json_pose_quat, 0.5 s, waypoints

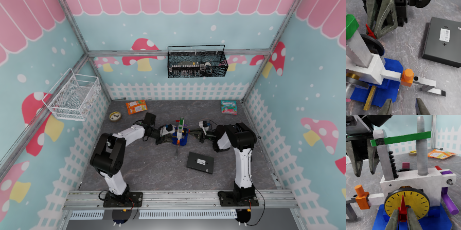R 370 -78 80, 18 98 1, 98 -18 -12, 12. L 311 54 100, 0 -83 -56, -100 -1 2, 28. Camera -125 46 876, 63 -1 -78, -1 -100 0
{"right": {"position": [0.370, -0.078, 0.080], "rotation": [0.488, -0.566, -0.416, -0.519], "gripper": 0.012}, "left": {"position": [0.311, 0.054, 0.100], "rotation": [0.335, 0.631, -0.620, 0.326], "gripper": 0.028}}

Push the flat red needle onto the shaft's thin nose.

{"right": {"position": [0.373, -0.078, 0.071], "rotation": [0.491, -0.575, -0.405, -0.514], "gripper": 0.000}, "left": {"rotation": [0.335, 0.633, -0.616, 0.327]}}
